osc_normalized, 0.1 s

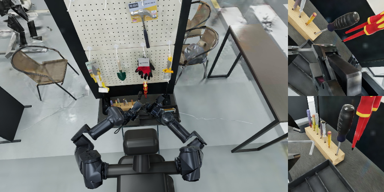R 521 -21 231, 52 48 -71, -40 -60 -69, 37. L 495 28 220, 60 -31 -74, -65 -73 -22, 4. Camera -159 -25 1448, 55 -1 -84, -6 -100 -3

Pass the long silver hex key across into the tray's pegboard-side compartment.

[0.001, 0.000, 0.002, 0.000, 0.000, 0.000, 0.28, -0.006, -0.006, 0.013, 0.004, -0.012, -0.003, 1.00]
